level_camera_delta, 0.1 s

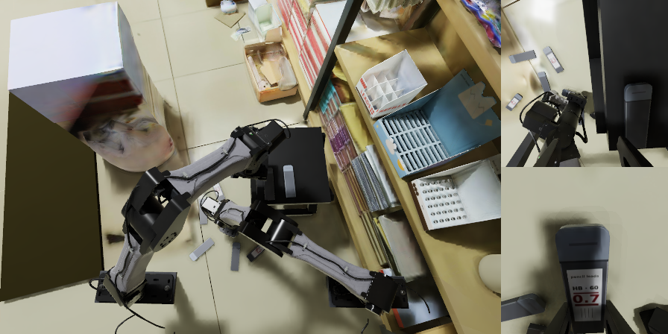R -55 1122 137, 9 99 -5, 42 1 91, 31. L -2 795 259, -2 100 8, 100 3 -8, 56. Camera 1158, 0 94 33, 100 0 0

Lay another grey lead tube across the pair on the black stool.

R476431498503496503469 L477503503494518498514
